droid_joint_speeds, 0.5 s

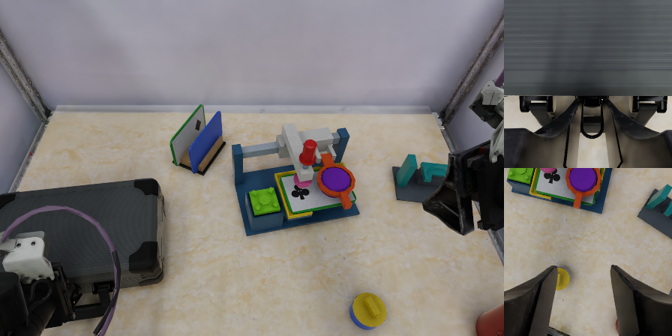R joints -3 61 81 -61 -20 -19, 267 -273 319, 71 32 -63, 42 -91 1, 51. L joints 3 29 13 -18 -5 -3, 224 331 80, 81 12 -58, 15 -99 0, 21. Camera 8 5 719, 61 -2 -79, -1 -100 2

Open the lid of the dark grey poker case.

[0.00, 0.00, 0.00, 0.00, 0.00, 0.00, 0.42, 0.03, 0.18, 0.42, -0.29, 0.03, 0.00, 1.00]
